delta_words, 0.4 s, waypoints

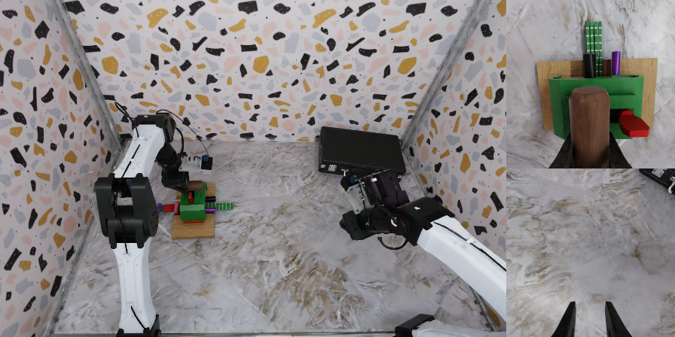R 268 674 417, -21 85 48, 91 -1 41, 28. L -188 731 570, 29 96 1, 6 0 -100, 30. Camera 848, 2 75 66, 100 -3 0

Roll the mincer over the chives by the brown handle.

R right 0 tipaway 0 open 1 L left 2 up 5 away 5 tipnear 2 close 30
